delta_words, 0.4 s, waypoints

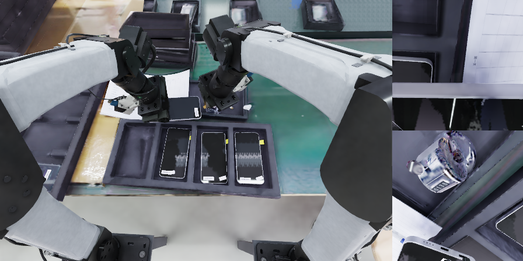R 24 441 329, -28 95 16, 51 28 -81, 11. L -105 453 325, 30 94 17, -10 -15 98, 76. Camera 551, -2 88 48, 100 3 0

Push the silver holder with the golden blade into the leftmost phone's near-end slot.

R down 17 tipnear 2 cw 1 tipright 1 close 11 L right 0 tipaway 0 close 16
